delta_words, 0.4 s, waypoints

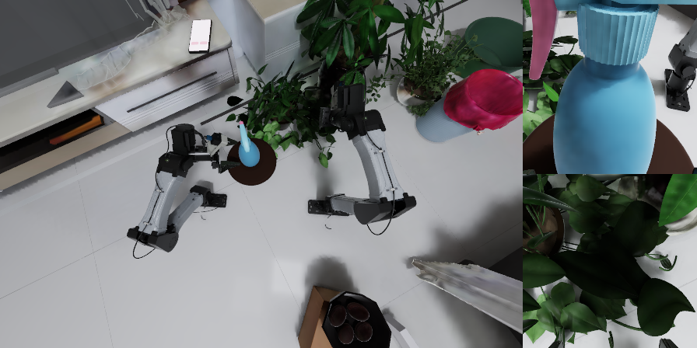R 246 609 408, -2 77 63, 100 0 4, 57. L -122 603 245, 95 30 11, 14 -9 -99, 91. Camera 882, -4 97 26, 100 4 0

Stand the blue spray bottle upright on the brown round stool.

R up 1 tipaway 0 open 1 L left 26 up 23 away 6 tipaway 4 cw 1 tipleft 8 open 1
